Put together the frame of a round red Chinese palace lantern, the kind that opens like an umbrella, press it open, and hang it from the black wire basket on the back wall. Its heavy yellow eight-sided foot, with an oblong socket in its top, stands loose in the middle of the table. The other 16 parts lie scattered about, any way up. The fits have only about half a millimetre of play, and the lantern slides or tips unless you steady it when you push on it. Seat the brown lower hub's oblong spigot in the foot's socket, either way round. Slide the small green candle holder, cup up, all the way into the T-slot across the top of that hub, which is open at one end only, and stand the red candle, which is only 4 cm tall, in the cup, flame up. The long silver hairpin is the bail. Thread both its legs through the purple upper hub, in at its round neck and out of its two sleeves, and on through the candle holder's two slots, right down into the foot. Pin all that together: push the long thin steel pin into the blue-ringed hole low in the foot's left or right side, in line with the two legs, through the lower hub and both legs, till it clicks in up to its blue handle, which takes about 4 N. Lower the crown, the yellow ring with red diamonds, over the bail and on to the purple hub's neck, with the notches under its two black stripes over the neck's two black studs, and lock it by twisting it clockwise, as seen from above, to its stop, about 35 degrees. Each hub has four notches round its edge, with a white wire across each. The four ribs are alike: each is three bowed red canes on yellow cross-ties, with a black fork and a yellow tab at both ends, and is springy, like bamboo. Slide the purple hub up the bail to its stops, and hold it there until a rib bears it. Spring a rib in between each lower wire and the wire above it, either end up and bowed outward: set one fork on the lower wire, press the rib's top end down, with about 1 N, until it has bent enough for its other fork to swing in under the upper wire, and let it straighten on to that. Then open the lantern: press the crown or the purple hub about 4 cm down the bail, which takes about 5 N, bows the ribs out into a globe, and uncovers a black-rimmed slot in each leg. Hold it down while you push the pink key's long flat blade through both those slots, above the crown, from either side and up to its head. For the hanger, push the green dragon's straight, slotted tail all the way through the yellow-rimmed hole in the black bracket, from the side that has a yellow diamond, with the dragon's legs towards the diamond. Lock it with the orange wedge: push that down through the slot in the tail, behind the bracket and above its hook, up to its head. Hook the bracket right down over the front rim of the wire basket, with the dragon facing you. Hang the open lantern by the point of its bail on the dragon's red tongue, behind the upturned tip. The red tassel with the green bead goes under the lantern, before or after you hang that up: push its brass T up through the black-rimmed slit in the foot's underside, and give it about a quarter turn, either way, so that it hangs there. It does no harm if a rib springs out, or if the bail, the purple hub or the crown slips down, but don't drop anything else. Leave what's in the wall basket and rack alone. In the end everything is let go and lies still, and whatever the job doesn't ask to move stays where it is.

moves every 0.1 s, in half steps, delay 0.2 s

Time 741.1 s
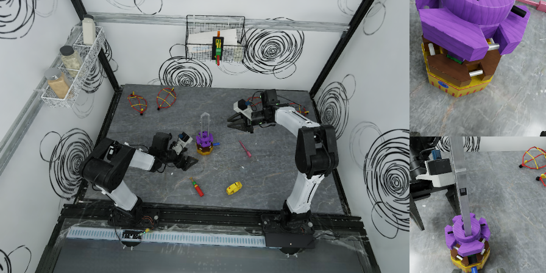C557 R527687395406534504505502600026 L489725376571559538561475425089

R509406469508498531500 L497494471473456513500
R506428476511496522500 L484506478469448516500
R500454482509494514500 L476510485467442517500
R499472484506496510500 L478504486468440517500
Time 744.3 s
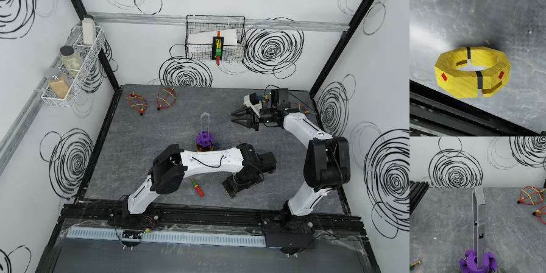C557 R529672389402517504504501600026 L539714330505600498588497548089

L490498502498496508500
L486500502498496508500
L481500502500496509500
L478502502500496509500
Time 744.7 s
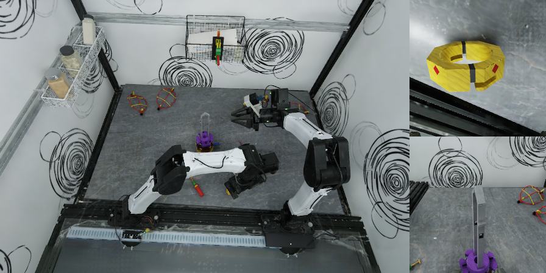C557 R529672390402517504504501600026 L541713330506600497587497548089

L480502503500496509500
L480502503500496509500
L480502503500498509500
L485500503501498507500
L491500504
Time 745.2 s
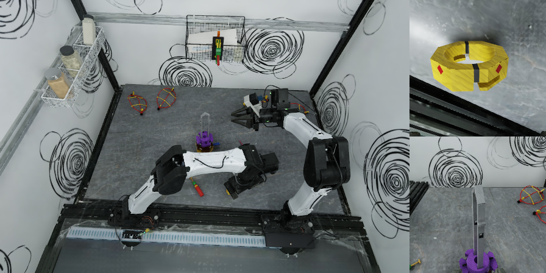C557 R529672390402517504504501600026 L540713330503600497587499549089

L495500504
L499500506
L502500505
L503500504
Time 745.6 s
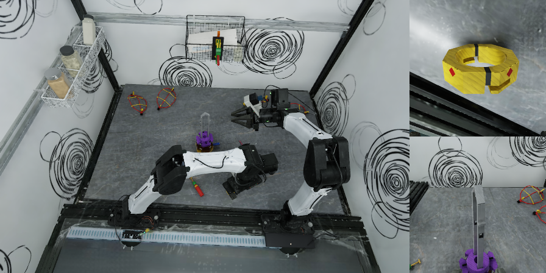C557 R529672390402517504504501600026 L538713330501600496587501550089

hold
hold
hold
L513504505494506490500
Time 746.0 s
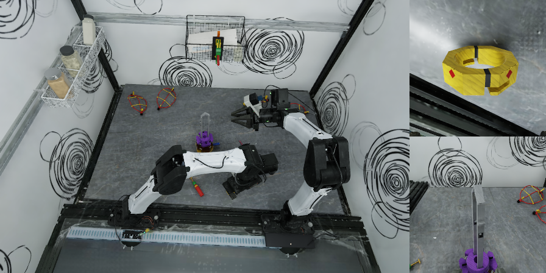C557 R529672390402518504505501600026 L538713330501600497587500549089

L523506507487510482500
L510514519482510482500
L490522533481506485500
L480522535481504485500
L484510530481504484500
L496498525488502480500
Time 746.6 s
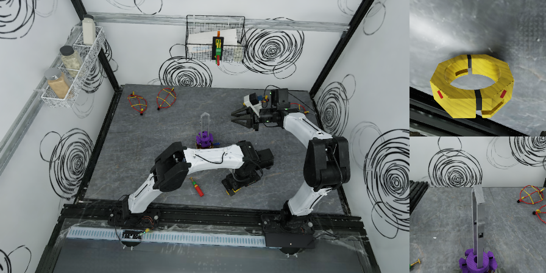C557 R529672390402518504505501600026 L536720335503599489587503549089

L503490524493500478500
L508494511497502480500
L511500501498502483500
L513494496498504486500
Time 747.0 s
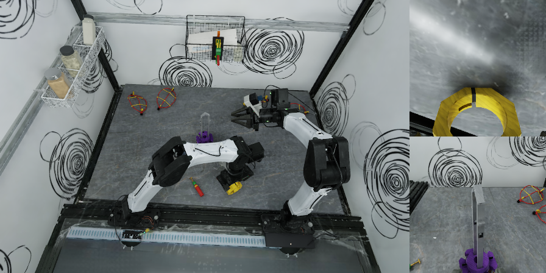C557 R529672390402518504505501600026 L534724339506599485586503550089

L513494493500504487500
L511496492499504488500
L507502490498504490500
L507502490498502490500
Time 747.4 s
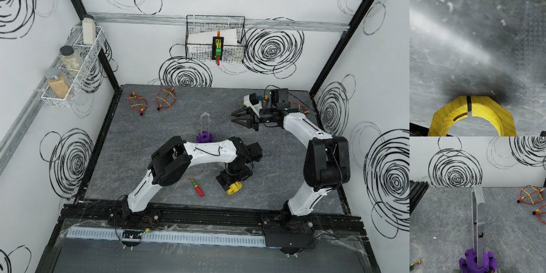C557 R529672390402518504505501600026 L535726340508599485586501550089

L504502488497502492500
L499504488496502495500
L499502488496504495500
L501500489496504495500
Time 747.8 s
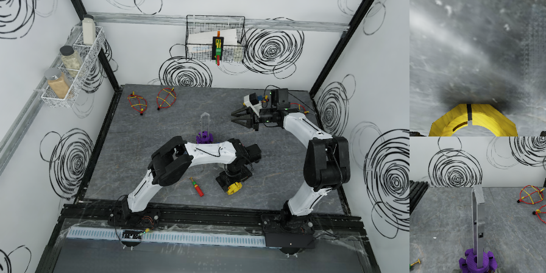C557 R529672390402518504505501600026 L534728339508599485586501550089

L501498489496502495500
L501498489496502495500
L501498489496502495500
L501498489496502495460
L500496491497502496460
L503492495500502496460
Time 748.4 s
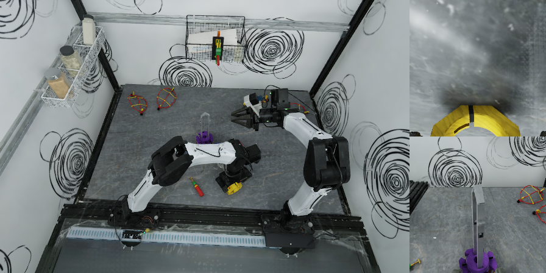C557 R529672390402518504505501600026 L534729339508598483586502550071

L505492496500502496460
L505492496500502496460
L504492497499502497460
L504492497
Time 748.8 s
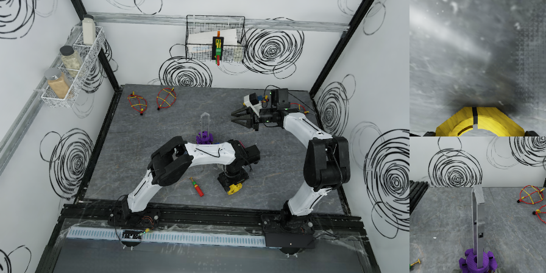C557 R529672390402518504505501600026 L534729338508598483587501550066

L503492499
L502492501
L501494503
L500494504
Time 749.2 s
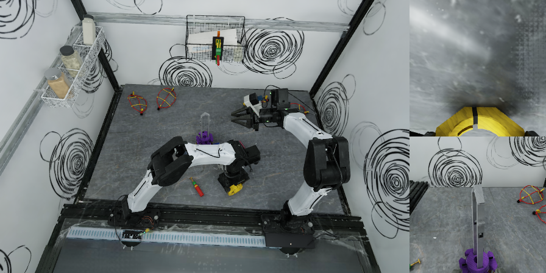C557 R529672390402518504505501600026 L534729337509598482587501549066

L501494503
L498496504
L499498502
hold
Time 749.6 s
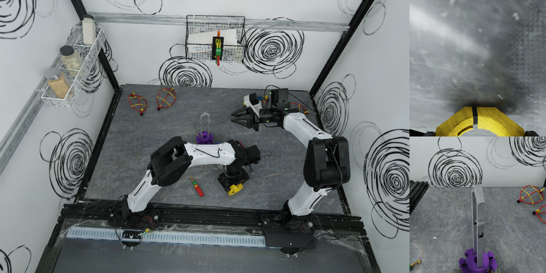C557 R529672390402518504505501600026 L534728338509598482587501549066

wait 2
L494496499501500503490
L488494498499500506490
L488484496
L492476498
L491464509509506500490
L488456519517512498490
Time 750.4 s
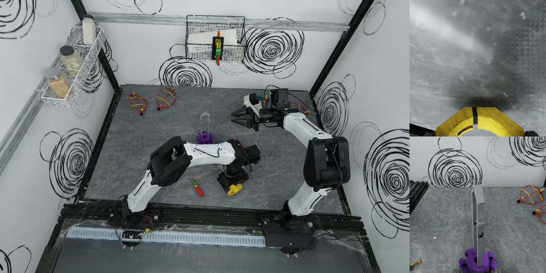C557 R529672390402518504505501600026 L533727337508598482587503549066

L459430519529518497490
L434410515535522498490
L415396512541524499490
L409394514543526500490
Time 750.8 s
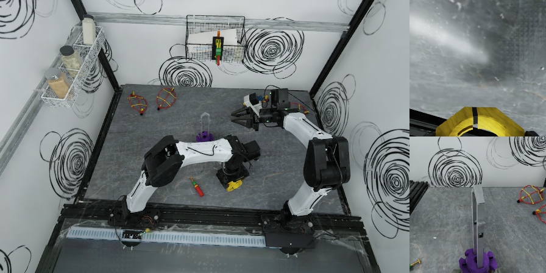C557 R529672390402518504505501600026 L530715339511599491590493543066

L418404523546526502490
L424414533547526504490
L438422542552524504490
L446424548554524505490
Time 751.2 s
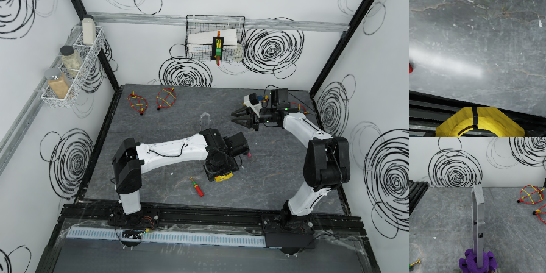C557 R529672390402518504505501600026 L518694341519597512593478529066

L455426556555520506490
L462426564557518507490
L470426570559516508490
L477420574560514506490
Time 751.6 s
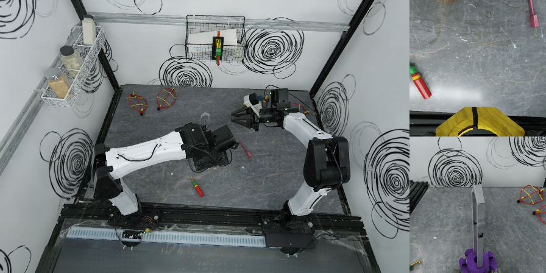C557 R529672390402518504505501600026 L510679347523592533595472512066

L482412578563510505490
L487406581563508504490
L487404586565502505490
L486402587565498505490
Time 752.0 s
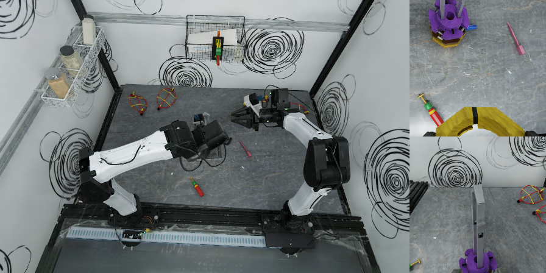C557 R529672390402518504505501600026 L505668354524581553596474496066

L485400589565494505490
L485396589566492503490
L489398591566486503490
L490402589566482503490
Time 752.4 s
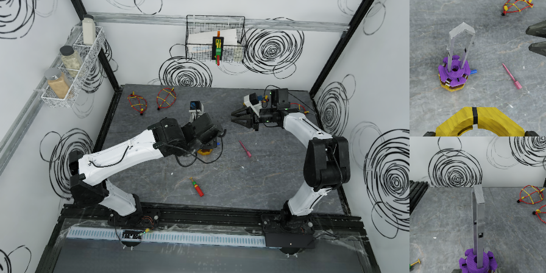C557 R529672390402518504505501600026 L502656364523565573597479488066

L493434582555480506490
L494464573546478508490
L498486564535480507490
L501496555529482506490
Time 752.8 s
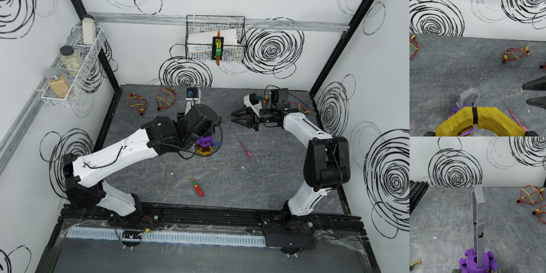C557 R529672390402518504505501600026 L499645374517545588598486488066

L506496550526484502490
L509496548524484501490
L512498547522484500490
L515502546520484501490
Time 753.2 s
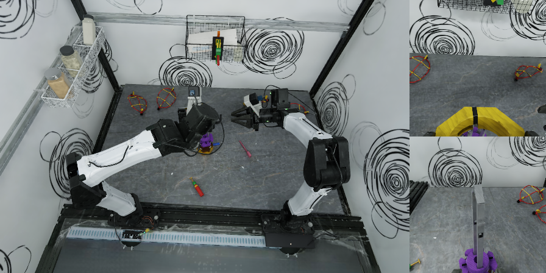C557 R529672390402518504505501600026 L499645379511536593599491492066

L516510547520484501490
L516516547517484502490
L516520547517484502490
L518522548517482502490
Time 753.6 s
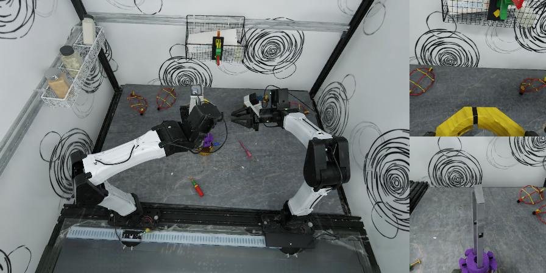C557 R529672390402518504505501600026 L500646383506529595600493495066

L519526546517482502490
L519528546517482502490
L518534543512486502490
L516540540511488501490
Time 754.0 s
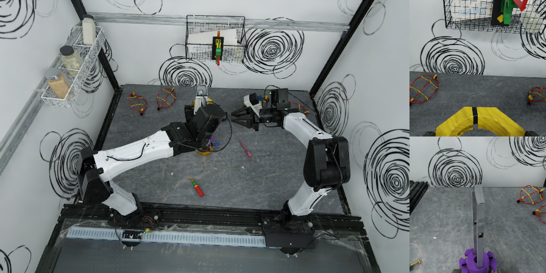C557 R529672390402518504505501600026 L502648388501524597600497500066

L513544531507490499490
L510546523505492498490
L508546520506492497490
L504546518506492497490
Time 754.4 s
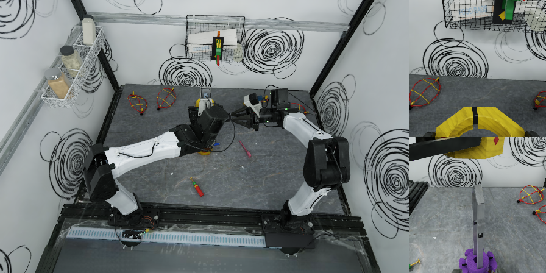C557 R529672390402518504505501600026 L504653391498522598600499502066

L504548518506492497490
L504546518505494496490
L503546515505494496490
L503546515505494496490
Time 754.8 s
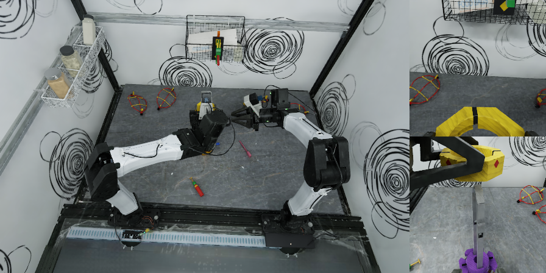C557 R529672390402518504505501600026 L504659391497521598600499503066

L503548515505494496490
L503548515504494497490
L503548515504494497490
L503544515504494497490
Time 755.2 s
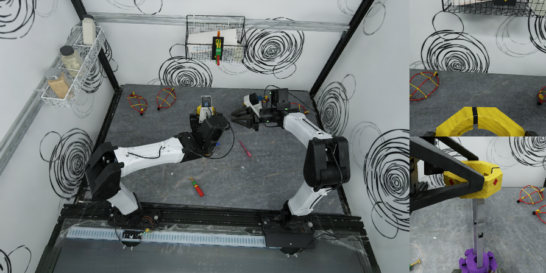C557 R529672390402518504505501600026 L504664391497521598600499503066

L502540514504494497490
L500534513504494497490
L498532512503494499490
L498534512502494501490
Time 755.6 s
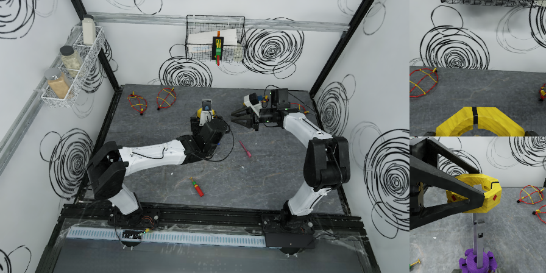C557 R529672390402518504505501600026 L504668391497521598600499503066

L498538512501494503490
L498538512501494503490
L498532512502494501490
L496526512502494501490
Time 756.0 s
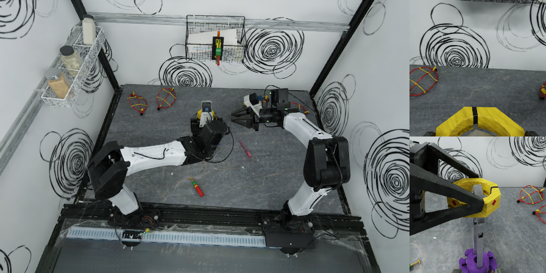C557 R529672390402518504505501600026 L504670391497522598600500503066

L498522512503494499490
L498522512503494499490
L497522514503494499490
L497522514503494499490
L497518510
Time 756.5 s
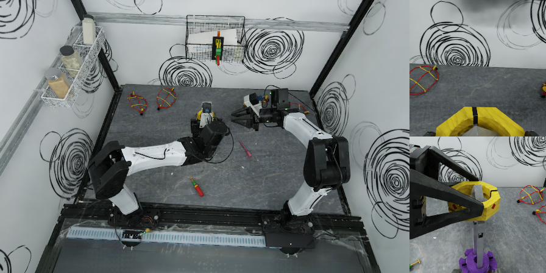C557 R529672390402518504505501600026 L504671392497521598600500503066

L499506506
L499496502
L499496502
hold
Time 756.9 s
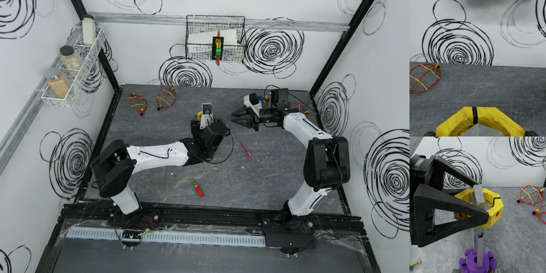C557 R529672390402518504505501600026 L504673393495521598600500505066

hold
hold
hold
R494530499500500491500 L501500498503500499490
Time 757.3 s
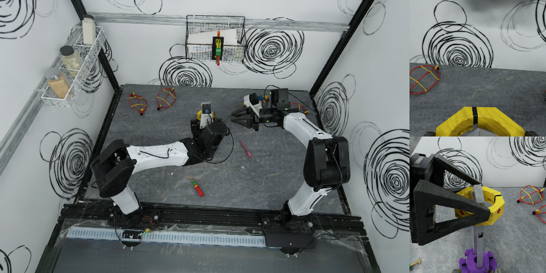C557 R529672390402518504505501600026 L503673393495520598600499506066

R486560497498500481500 L504498497505500496490
R483578498498500474500 L506496497508500493490
R480592499496500469500 L506500497505500494490
R479596496497500467500 L506506497
R481590497499500468500 L506508497
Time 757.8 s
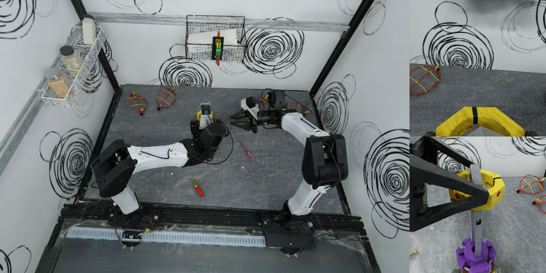C557 R528681390404526505505501600026 L503673393494518598600497506066

R484592496499500468500 L508512497
R484598496498500465500 L508512497502502496490
R485596494497500467500 L510512498503504495490
R491572491497500476500 L510520498504502493490
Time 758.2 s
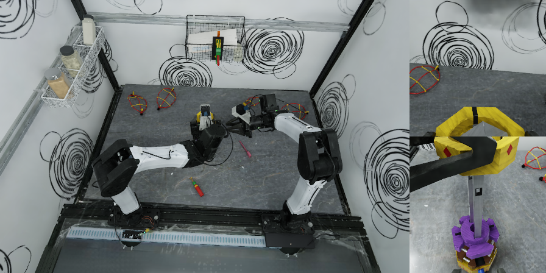C557 R525694391408540505505500600026 L503675393494518598600497507066

R498544490497500485500 L512528499505502491490
R503526490497500492500 L511546501504502493490
R502520488497500494500 L507558499503502495490
R500518487496500495500 L507564499
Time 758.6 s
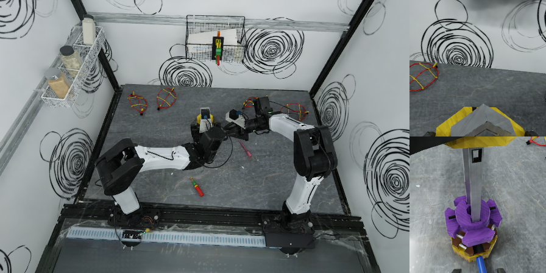C557 R524700391412548505505499600026 L503681393494517598600496507066

R500518487496500495500 L506564501503502495490
R497514487 L508536502504502493490
R497506492 L506530501503502495490
R497502494 L506526501504502493490
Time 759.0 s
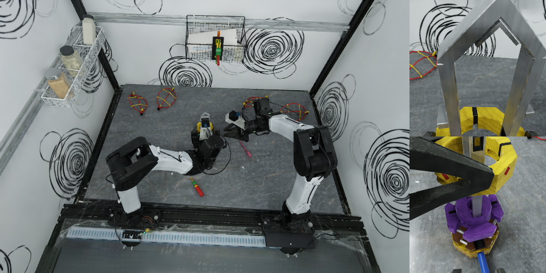C557 R524702390413550505506500600026 L503693393494518598600498507066

L506528501
L506532501
R500496500 L506524501
R499496502 L506520501500502496490
